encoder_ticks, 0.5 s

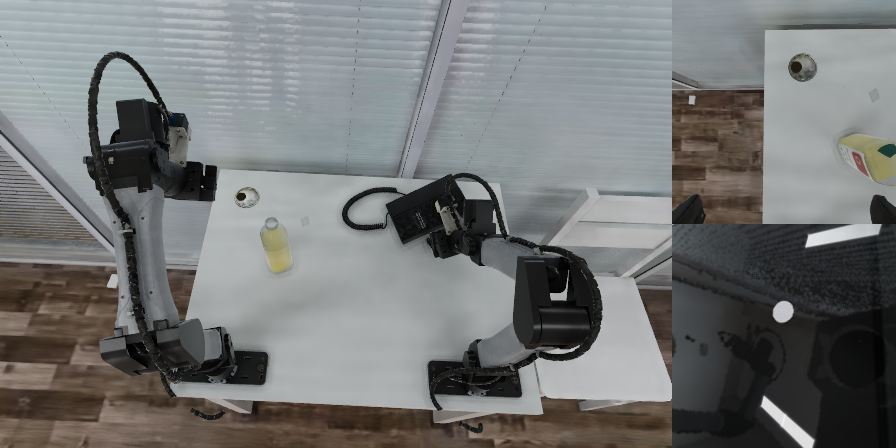R joints 2 90 37 -5 -10 -16, 344 -234 19, 53 20 -83, 36 -93 0, 66. L joints 13 76 99 -84 5 12, 272 326 310, 49 2 -87, 0 -100 -2, 93. Camera -168 43 952, 50 0 -87, 4 -100 2
2074,3068,2473,1991,1932,1871,66,2196,2915,3178,1089,2110,2182,93

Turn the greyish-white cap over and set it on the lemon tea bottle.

2075,3068,2460,2000,1943,1881,66,2196,2915,3178,1089,2110,2182,93
